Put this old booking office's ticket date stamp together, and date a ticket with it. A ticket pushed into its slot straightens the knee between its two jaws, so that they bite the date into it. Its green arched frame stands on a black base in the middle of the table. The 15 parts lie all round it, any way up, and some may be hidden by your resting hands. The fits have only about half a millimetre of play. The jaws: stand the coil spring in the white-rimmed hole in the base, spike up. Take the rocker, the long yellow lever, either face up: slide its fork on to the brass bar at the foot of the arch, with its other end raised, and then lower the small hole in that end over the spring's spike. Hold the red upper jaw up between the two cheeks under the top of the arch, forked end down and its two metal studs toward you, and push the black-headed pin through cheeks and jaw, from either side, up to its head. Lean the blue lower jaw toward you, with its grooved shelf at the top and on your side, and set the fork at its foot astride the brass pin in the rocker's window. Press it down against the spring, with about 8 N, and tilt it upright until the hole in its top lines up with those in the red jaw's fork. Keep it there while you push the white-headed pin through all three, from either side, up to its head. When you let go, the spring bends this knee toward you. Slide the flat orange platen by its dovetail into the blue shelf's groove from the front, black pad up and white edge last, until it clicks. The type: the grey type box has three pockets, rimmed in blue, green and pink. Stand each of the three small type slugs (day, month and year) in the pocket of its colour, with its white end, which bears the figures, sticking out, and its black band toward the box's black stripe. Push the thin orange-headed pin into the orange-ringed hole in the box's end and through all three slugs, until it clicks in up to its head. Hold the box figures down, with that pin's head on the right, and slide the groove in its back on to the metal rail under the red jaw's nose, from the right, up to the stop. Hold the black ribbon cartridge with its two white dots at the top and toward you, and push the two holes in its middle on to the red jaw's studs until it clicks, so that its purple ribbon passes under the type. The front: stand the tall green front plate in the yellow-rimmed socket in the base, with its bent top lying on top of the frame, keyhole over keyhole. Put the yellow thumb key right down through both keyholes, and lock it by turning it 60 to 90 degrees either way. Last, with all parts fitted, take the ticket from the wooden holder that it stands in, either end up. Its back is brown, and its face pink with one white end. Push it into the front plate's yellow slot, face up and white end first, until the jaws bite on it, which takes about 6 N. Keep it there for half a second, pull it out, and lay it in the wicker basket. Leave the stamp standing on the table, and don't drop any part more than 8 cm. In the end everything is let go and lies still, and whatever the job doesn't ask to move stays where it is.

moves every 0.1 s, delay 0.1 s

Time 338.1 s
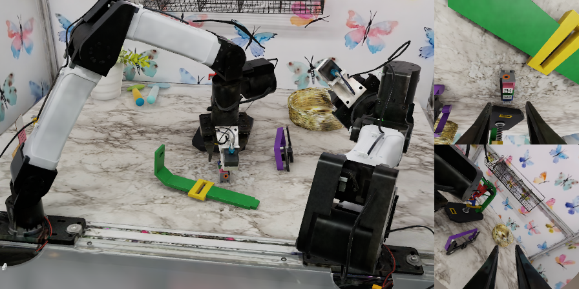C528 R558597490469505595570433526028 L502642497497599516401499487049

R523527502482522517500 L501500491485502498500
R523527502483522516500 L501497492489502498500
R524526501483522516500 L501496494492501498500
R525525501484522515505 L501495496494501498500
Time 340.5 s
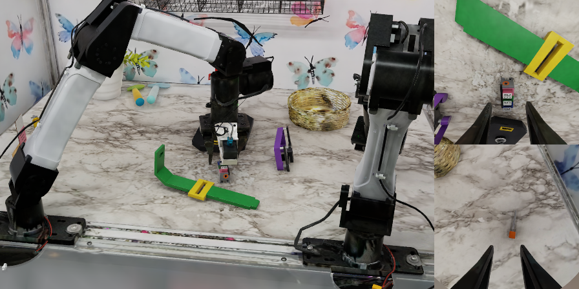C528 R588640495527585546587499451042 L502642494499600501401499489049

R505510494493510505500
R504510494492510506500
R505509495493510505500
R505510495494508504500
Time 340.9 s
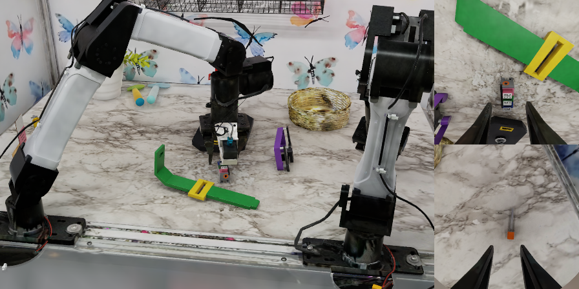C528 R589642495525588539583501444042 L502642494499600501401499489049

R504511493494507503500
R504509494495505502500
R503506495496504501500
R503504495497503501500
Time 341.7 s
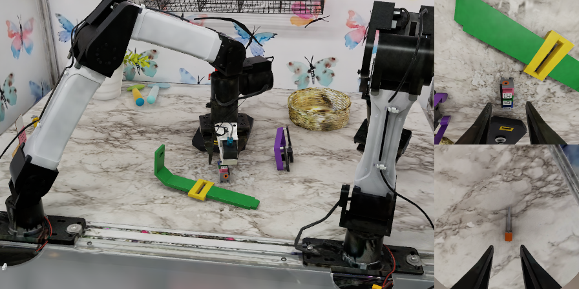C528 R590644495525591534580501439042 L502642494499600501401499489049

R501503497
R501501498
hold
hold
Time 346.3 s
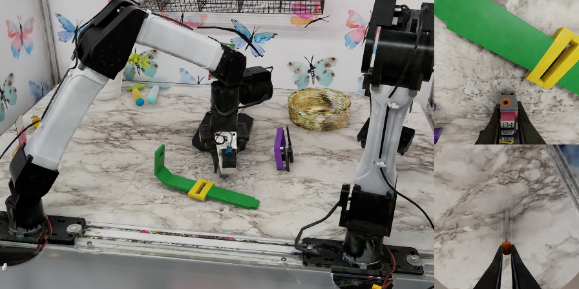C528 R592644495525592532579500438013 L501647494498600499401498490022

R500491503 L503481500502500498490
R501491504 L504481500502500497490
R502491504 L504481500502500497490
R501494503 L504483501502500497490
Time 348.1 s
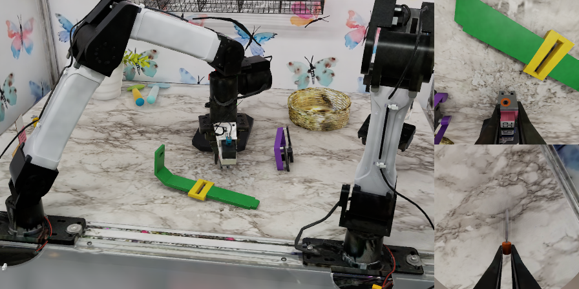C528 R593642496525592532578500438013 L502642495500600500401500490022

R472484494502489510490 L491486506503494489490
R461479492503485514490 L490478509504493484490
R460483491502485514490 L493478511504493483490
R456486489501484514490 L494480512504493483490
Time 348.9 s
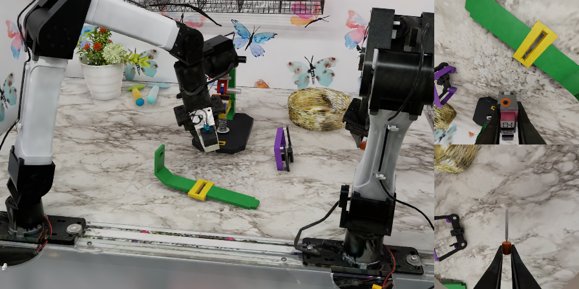C528 R575631493501591541587520454013 L493634498520598508405522479022

R446494481499485516490 L495483510503494482490
R447497480499486516490 L496485509503494481490
R447499478498487516490 L498486508503494481490
R447500478498488516490 L499486506504495481490
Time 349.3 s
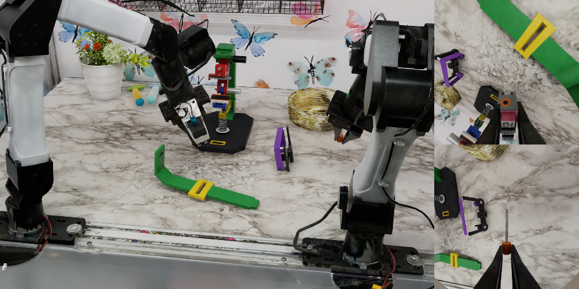C528 R561626490485588544589531468013 L488629500533594513410535474022

R447500478498489516490 L503487506504495483490
R448501478498489516490 L505488505503496484490
R450501479498489515490 L507489505503496485490
R450501480498489515490 L507492503502497487490
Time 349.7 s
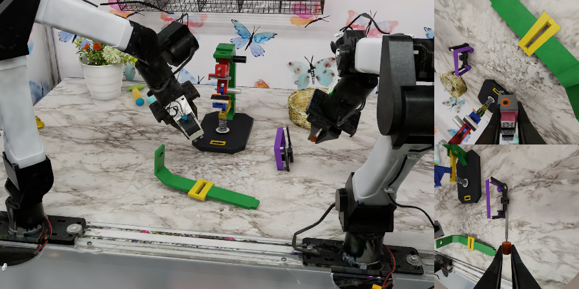C528 R546623486469585543588543480013 L486627500543588518417547471022

R450500482499489515490 L507492502502498489490
R451499485500489515490 L508492502502499490490
R451498487501489516490 L507494502501499492490
R451497488501489516490 L506495502501500494490
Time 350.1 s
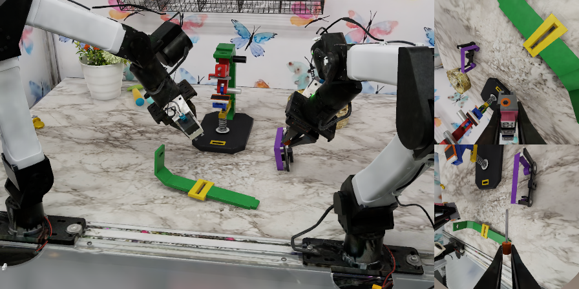C528 R532622480454580538584553490013 L487626500548585520420552470022

R452498489502489516490 L506496502501500495490
R451497490502488517490 L505496502501500495490
R451497491503488518490 L505496502501500495490
R456497493503489517490 L504497501500500496490
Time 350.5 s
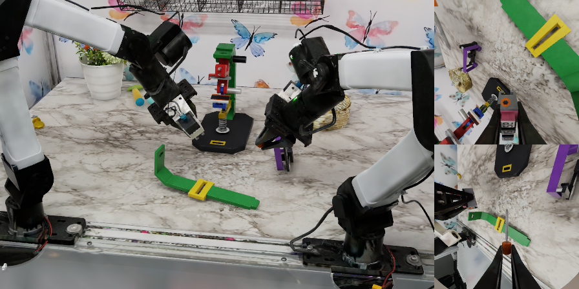C528 R518622477440573533577563500013 L487625500550584521422554470022

R460498495503488516490 L503497502
R464498497503489515490 L501498501
R468498497504489514490 L500500501
R472499495503490513490
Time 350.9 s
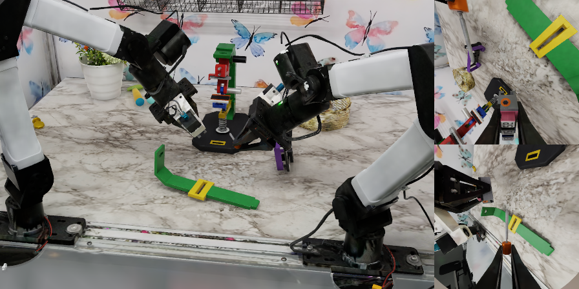C528 R507622476429564528569572508013 L488624500553582521423557470022

R476499496503490512490
R480499496503490511490
R482499496503491510490
R484500494503491509490
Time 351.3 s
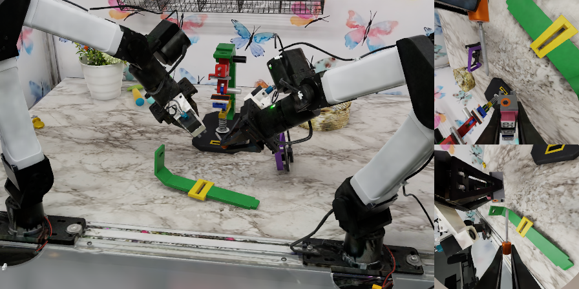C528 R501622476422557525561578514013 L488624500553582521424557470022

R485501494503492508490
R486502495502493507490
R487503495501494505490
R490502494501494504490
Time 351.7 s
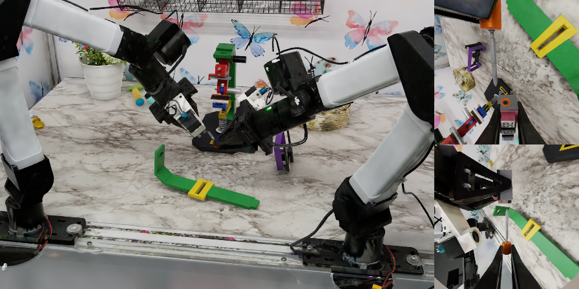C528 R498622477418553523557580517013 L488624500553582521424557470022

R493502494501495504490
R496501494501496503490
R496502494501496503490
R497503493500496502490
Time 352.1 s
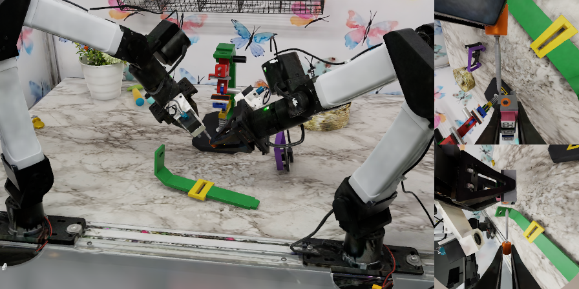C528 R497621477417551522555581519013 L488624500553582521424557470022

R497504493500496502490
R498504493500497501490
R498503495
R499500498
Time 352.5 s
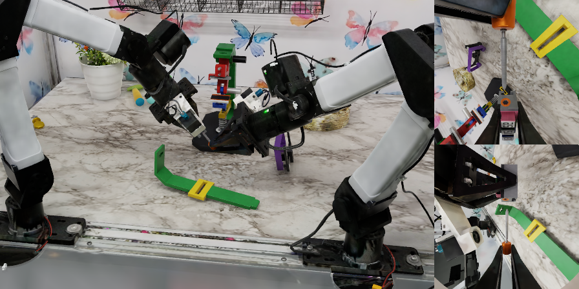C528 R496622475416550520554582520013 L488624500553582521424557470022

hold
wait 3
R500500503
R500500506
R499499508
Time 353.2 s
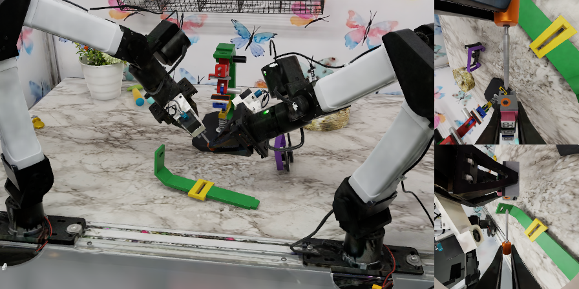C528 R496622475416550519553582520013 L488625500553582521423557470021

R498497510
R497493510
R497490510
R498489510502501502490
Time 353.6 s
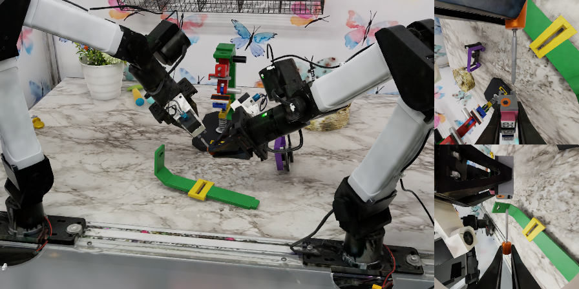C528 R495625475416552517554582519013 L488625500553582521423557470021

R498490510502501502490
R498491510
R498491510
R498490509502501502490
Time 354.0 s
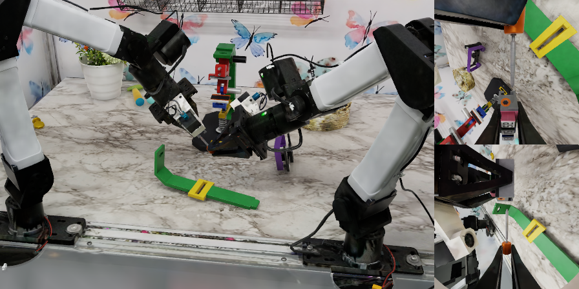C528 R495624476416551517554582519013 L488625500553582521423557470021

R498490509502501502490
R498490509503501502490
R498491509
R498492507
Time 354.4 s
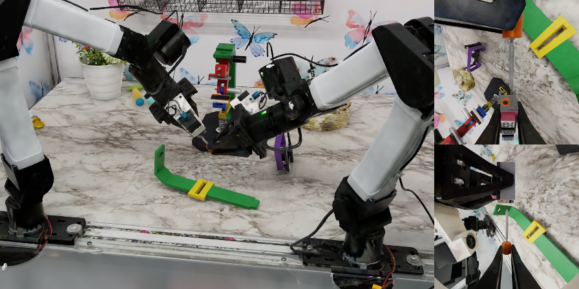C528 R495624477416551518554582519013 L488625500553582521423557470021

R498495505
R499498503
hold
hold
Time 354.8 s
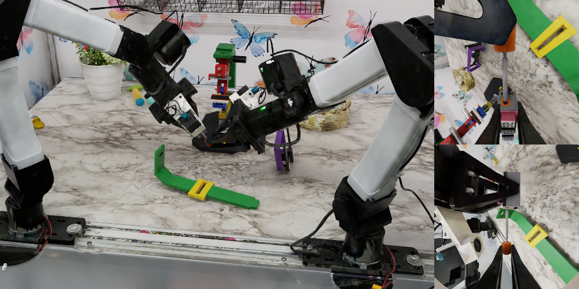C528 R494622479415549519553582521013 L488625500553582521423557470021

hold
R500501501
hold
R500500502
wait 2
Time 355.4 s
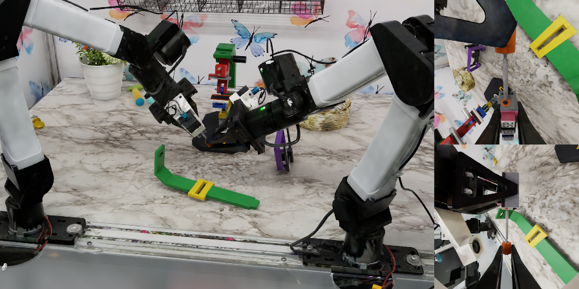C528 R494622479415549520553582520013 L488625500553582521423557470021

R499501500
R499501501
R499501502
R498500503
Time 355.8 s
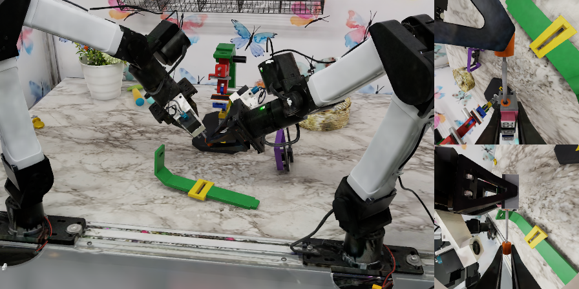C528 R494622479415550520553582520013 L488625500553582521423557470021

R498499503
R499499503
hold
hold
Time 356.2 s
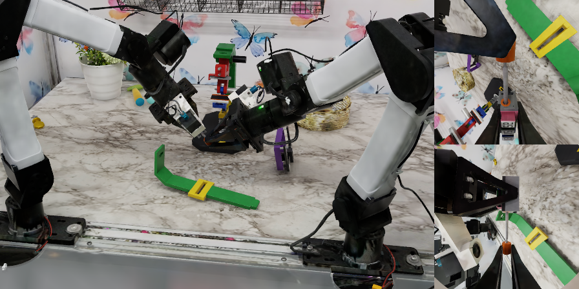C528 R494622480415550519553582520013 L488625500553582521423557470021

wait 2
R499500502
R499500504
R498500505
R498500506
R498500507 L501499498
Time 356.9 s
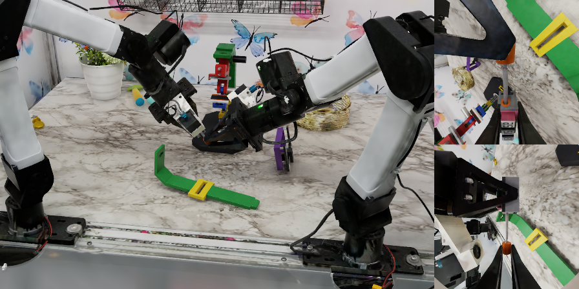C528 R493622481415550519553583520013 L488625501552583521423556469021

R498499507 L502499498
R498499507 L502499498
R498499507 L502499498
R498500508 L501499499
